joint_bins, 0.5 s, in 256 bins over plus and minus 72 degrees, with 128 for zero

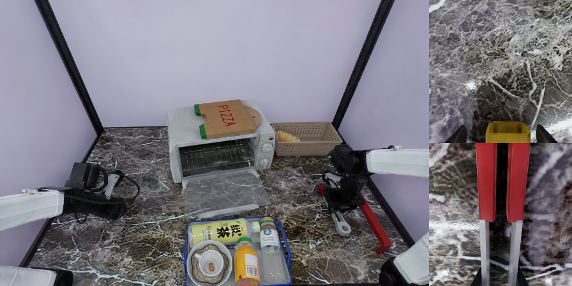R joints 9 92 49 -45 1 4, 255 -371 15, 3 -1 -100, 3 -100 1, 25. L joints -6 73 29 -15 5 11, 278 354 25, 48 -15 -87, -31 -95 -1, 63. Camera -159 22 684, 75 0 -66, -2 -100 -2

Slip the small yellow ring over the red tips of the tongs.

128 128 128 128 128 128 0 128 128 128 128 128 128 164
